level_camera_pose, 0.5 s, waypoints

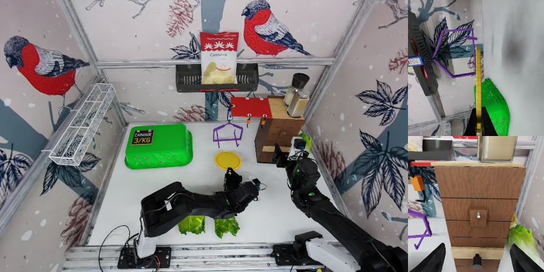R 341 632 488, 7 7 100, 100 0 -7, 79. L 108 741 439, -3 22 98, -6 97 -22, 5. Camera 884, -1 75 66, 100 1 0
R585658372507507600600500493079 L527685360497522598494597478005

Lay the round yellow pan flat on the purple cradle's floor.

R585658372508508599600500492078 L532682364495518598500598482000
